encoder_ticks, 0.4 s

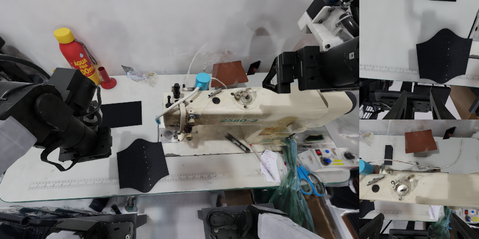R joints -13 76 100 -85 -6 -12, 270 -252 322, 49 1 -87, 2 -100 1, 92. L joints -9 72 60 -75 0 -16, 200 180 141, 6 -1 -100, 13 -99 2, 31. Camera 62 -6 552, 49 -6 -87, -6 -100 3
1899,2915,3181,1081,1977,1908,92,1950,2864,2726,1198,2051,1869,31

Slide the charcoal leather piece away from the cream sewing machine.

1899,2915,3181,1081,1977,1908,92,1916,2907,2555,1360,2054,1778,30
